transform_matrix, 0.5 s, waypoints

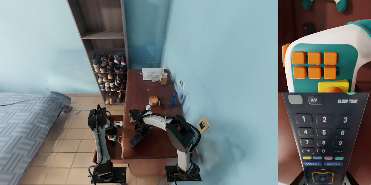R 239 23 37, -6 7 -100, -73 -68 -1, 50. L 351 299 -188, 20 -1 -98, 2 -100 1, 63. Camera -96 43 839, 70 -1 -72, -2 -100 0
right matrix: 0.680 -0.731 -0.055 0.239 -0.728 -0.682 0.069 0.023 -0.088 -0.007 -0.996 0.037; gripper: 0.050
left matrix: 0.980 0.018 0.198 0.351 0.020 -1.000 -0.007 0.299 0.198 0.011 -0.980 -0.188; gripper: 0.063

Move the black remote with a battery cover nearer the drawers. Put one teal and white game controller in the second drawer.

right matrix: 0.672 -0.737 -0.070 0.234 -0.735 -0.676 0.059 0.027 -0.091 0.012 -0.996 0.022; gripper: 0.039
left matrix: 0.977 0.033 0.209 0.373 0.031 -0.999 0.013 0.280 0.209 -0.006 -0.978 -0.263; gripper: 0.051
